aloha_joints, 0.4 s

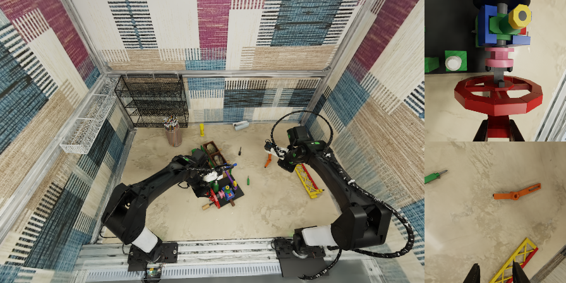R joints 6 80 72 -58 0 -50, 321 -272 185, 38 3 -92, 77 -57 30, 32. L joints -35 90 65 -56 23 25, 211 77 111, -13 -40 -91, -86 -41 30, 20. Camera -111 61 889, 62 -2 -78, -3 -100 0
[-0.616, 1.577, 1.130, -0.974, 0.409, 0.441, 0.21, 0.110, 1.392, 1.253, -1.019, 0.001, -0.872, 0.34]

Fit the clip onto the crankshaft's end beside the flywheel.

[-0.631, 1.594, 1.115, -0.934, 0.407, 0.420, 0.00, 0.110, 1.392, 1.253, -1.019, 0.001, -0.872, 0.34]
